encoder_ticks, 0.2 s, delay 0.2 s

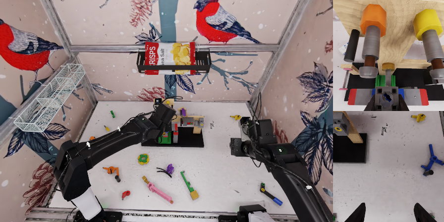R joints 7 54 59 -58 5 5, 250 -287 215, 61 1 -79, 0 -100 -1, 61. L joints -45 97 83 -32 -30 -35, 383 42 211, 77 -6 -64, 0 -100 10, 26. Camera -120 -6 802, 70 4 -72, 3 -100 -2
2132,2661,2723,1391,2101,2110,61,1539,3154,2993,1679,1704,1644,26

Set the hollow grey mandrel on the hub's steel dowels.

2132,2661,2723,1391,2101,2110,60,1543,3163,3013,1645,1726,1638,14
